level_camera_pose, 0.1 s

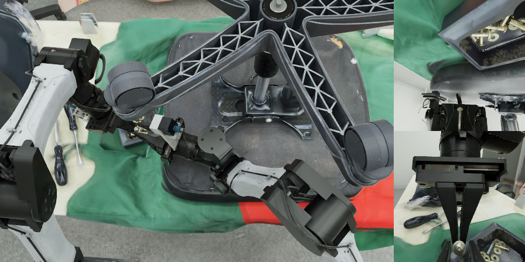R -127 778 273, -94 1 33, 33 0 94, 21. L -152 784 281, 53 82 -20, 33 2 94, 5. Camera 909, 0 94 33, 100 0 0
R468694318406501533533500594021 L462696320553582480533502594005

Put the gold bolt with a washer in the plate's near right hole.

R468695318406501533533500594021 L462696320553582480533502594000
